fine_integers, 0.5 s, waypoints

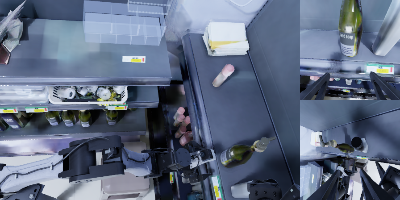R 160 -375 251, 60 -30 -74, -79 -39 -48, 50. L 270 -303 24, 38 -88 -28, -91 -40 3, 92. Camera 4 0 828, 48 -4 -88, 25 -95 18
16013,-37450,25090,-22919,16574,-10673,4951,27035,-30302,2382,17592,-11240,12944,9154

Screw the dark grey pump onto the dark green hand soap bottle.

16014,-37451,25087,-22920,16574,-10673,5084,26699,-26426,10757,16074,-10327,14467,9200
